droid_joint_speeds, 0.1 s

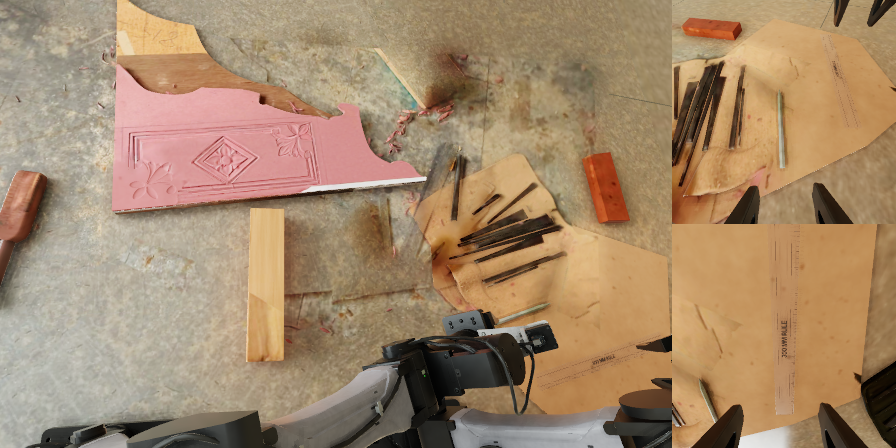R joints -79 125 115 -80 0 -2, 82 -644 113, 1 2 -100, -98 -21 -1, 55. L joints -77 125 90 3 0 -1, 140 -367 118, 19 -82 -54, -97 -23 0, 39. Camera 152 -24 712, 28 -14 -95, -4 -99 14

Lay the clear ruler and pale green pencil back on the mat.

[0.00, -0.01, -0.02, 0.00, 0.00, 0.00, 0.40, 0.00, 0.00, -0.03, 0.05, 0.00, 0.00, 0.57]
